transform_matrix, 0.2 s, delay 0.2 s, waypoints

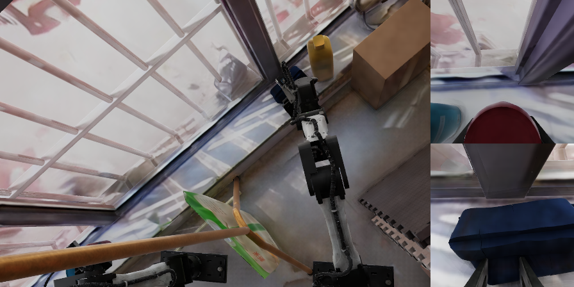R 555 -46 20, 50 41 -76, 65 -76 2, 34. L 19 586 118, 57 46 -68, 63 -77 1, 54. Camera 154 -202 1429, 16 28 -95, 4 -96 -28
right matrix: 0.569 0.651 0.503 0.555 0.505 -0.759 0.411 -0.046 0.649 0.020 -0.761 0.020; gripper: 0.034
left matrix: 0.521 0.635 0.570 0.019 0.437 -0.773 0.460 0.586 0.733 0.009 -0.680 0.118; gripper: 0.054

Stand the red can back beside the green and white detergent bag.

right matrix: 0.560 0.598 0.574 0.542 0.418 -0.802 0.427 -0.054 0.716 0.001 -0.699 0.125; gripper: 0.059
left matrix: 0.653 0.320 0.686 0.093 0.225 -0.947 0.228 0.460 0.723 0.006 -0.691 0.140; gripper: 0.034
